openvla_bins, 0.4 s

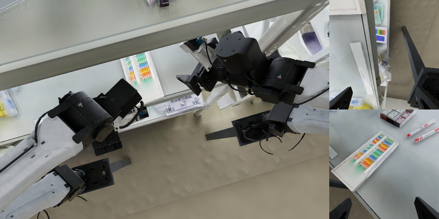R 68 -126 589, -65 -28 71, 53 -83 15, 94. L -168 43 592, -21 8 98, 27 96 -2, 94. Camera 685, 0 -17 -98

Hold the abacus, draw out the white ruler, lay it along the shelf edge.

128 128 128 128 128 128 255 128 128 128 128 128 128 255
